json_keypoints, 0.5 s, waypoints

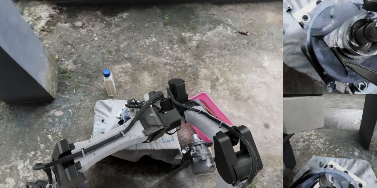R 335 12 404, -19 97 -17, 98 19 0, 49. L 261 9 398, 35 24 -91, 51 -86 -3, 30. Camera 37 -3 1085, 49 1 -87, 6 -100 2
{"right": {"points": [357.0, -104.4, 424.9, 301.1, 5.3, 404.4, 368.5, 18.2, 404.1]}, "left": {"points": [219.5, -20.3, 506.3, 274.0, -12.8, 396.8, 248.3, 30.3, 398.5]}}

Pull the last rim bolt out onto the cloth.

{"right": {"points": [357.1, -104.4, 424.9, 322.5, 9.4, 404.3, 347.1, 14.1, 404.2]}, "left": {"points": [221.2, -8.7, 501.2, 278.4, -6.5, 392.8, 252.5, 36.8, 391.8]}}
